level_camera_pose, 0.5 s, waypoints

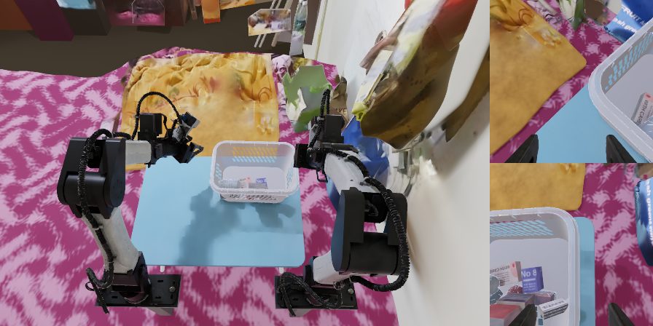R 187 744 511, -12 82 55, 99 16 -2, 54. L -159 787 593, 58 60 54, 69 -2 -72, 55. Camera 952, 1 83 55, 100 -1 0
R547686378488582555599516498054 L460697398558560554569498428055

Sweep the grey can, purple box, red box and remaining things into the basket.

done
